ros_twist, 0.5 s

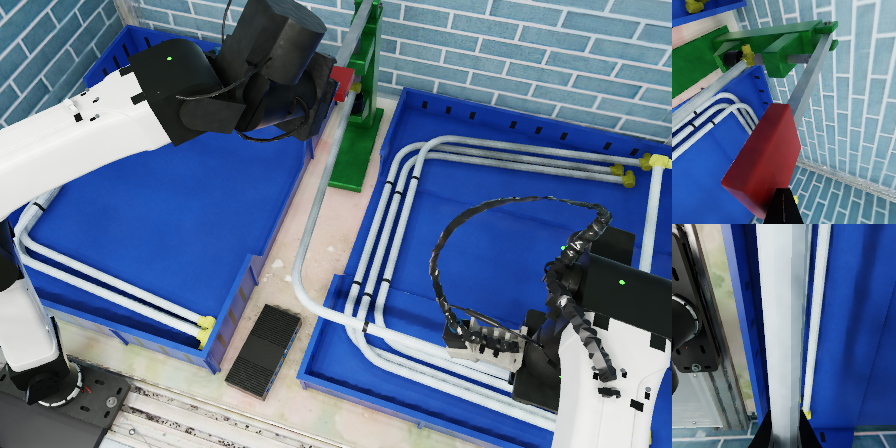R 153 -326 178, -1 -3 -100, 100 -5 -1, 13. L 409 -1 335, 81 -21 -54, 51 -20 84, 0. Camera -63 -160 800, 50 17 -85, 29 -96 -1

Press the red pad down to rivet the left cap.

right_twist: {linear: {x: -0.001, y: -0.001, z: -0.001}, angular: {x: 0.00, y: 0.00, z: 0.00}}
right_gripper: {position: 0.000}
left_twist: {linear: {x: -0.001, y: -0.002, z: -0.053}, angular: {x: 0.03, y: 0.16, z: 0.01}}
left_gripper: {position: 0.000}
